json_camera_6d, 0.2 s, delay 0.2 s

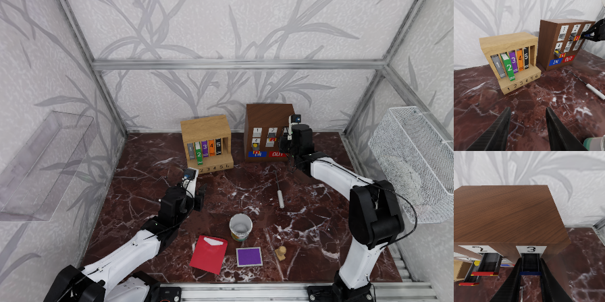R 248 -55 962, -2 -39 92, 100 -1 2, 28. L -103 121 840, 31 -46 83, 94 25 -21, 51. Camera 889, 0 -64 -77
{"right": {"position": [0.248, -0.055, 0.962], "rotation": [0.003, -0.920, -0.392, 1.000, -0.005, 0.020], "gripper": 0.028}, "left": {"position": [-0.103, 0.121, 0.840], "rotation": [0.110, -0.854, -0.509, 0.945, 0.249, -0.214], "gripper": 0.051}}

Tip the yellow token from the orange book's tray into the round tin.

{"right": {"position": [0.248, -0.053, 0.963], "rotation": [0.003, -0.924, -0.383, 1.000, -0.005, 0.020], "gripper": 0.050}, "left": {"position": [-0.103, 0.121, 0.840], "rotation": [0.110, -0.854, -0.508, 0.945, 0.249, -0.214], "gripper": 0.052}}
